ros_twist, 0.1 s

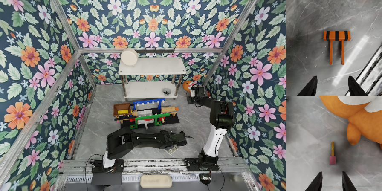R 513 -363 46, 61 -3 -79, -3 -100 1, 33. L 111 -109 75, 21 -29 -93, -85 -52 -3, 51. Camera -125 84 908, 63 -1 -78, -2 -100 0

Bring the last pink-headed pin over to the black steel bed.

right_twist: {linear: {x: 0.000, y: 0.000, z: 0.000}, angular: {x: 0.00, y: 0.00, z: 0.00}}
right_gripper: {position: 0.033}
left_twist: {linear: {x: 0.000, y: 0.000, z: 0.000}, angular: {x: 0.00, y: 0.00, z: 0.00}}
left_gripper: {position: 0.052}
